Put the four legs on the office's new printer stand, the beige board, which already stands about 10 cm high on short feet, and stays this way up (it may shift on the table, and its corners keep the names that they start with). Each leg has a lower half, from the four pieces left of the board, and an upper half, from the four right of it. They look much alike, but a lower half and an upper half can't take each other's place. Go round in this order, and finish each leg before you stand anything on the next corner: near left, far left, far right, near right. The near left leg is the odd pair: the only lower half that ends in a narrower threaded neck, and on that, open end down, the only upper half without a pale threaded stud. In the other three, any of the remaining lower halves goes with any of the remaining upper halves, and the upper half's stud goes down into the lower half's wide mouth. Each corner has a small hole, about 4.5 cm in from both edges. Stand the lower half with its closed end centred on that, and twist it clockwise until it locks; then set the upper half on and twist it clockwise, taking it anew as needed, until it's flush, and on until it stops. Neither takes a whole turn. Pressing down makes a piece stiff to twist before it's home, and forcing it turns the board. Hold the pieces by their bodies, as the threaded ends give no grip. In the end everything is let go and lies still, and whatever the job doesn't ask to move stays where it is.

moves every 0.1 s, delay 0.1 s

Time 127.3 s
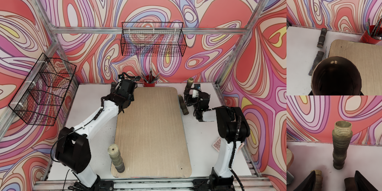C551 R584693421491528595600500509065 L474661391484562577598499521036

R508501511504507501500
R506500510504505501500
R504499508504503501500
R502499508504503501500
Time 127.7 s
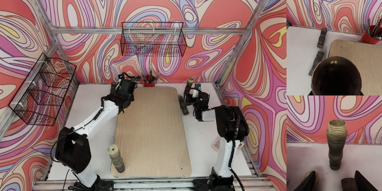C551 R586694422495528596600499505065 L474661391484562577598499521036

R502499508503502501500
R502500508503502501500
R501500506503502501500
R501499503
